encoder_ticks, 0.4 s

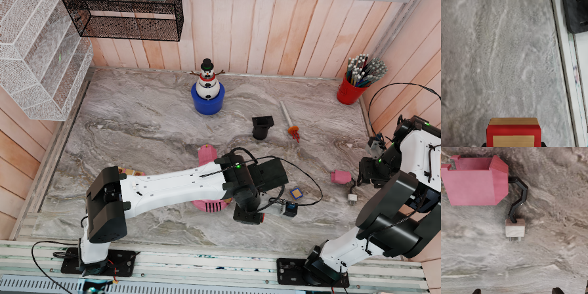R joints -33 96 77 -74 2 -27, 237 -466 115, -6 0 -100, -10 -99 0, 47. L joints -70 115 103 -61 10 30, 126 -131 126, -7 -31 -95, -98 20 1, 30. Camera -91 -30 853, 50 1 -86, 4 -100 2
1671,3139,2928,1201,2068,1738,47,1252,3361,3219,1352,2159,2385,30

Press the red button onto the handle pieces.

1671,3139,2928,1201,2068,1738,47,1363,3080,2974,1304,2188,2496,19
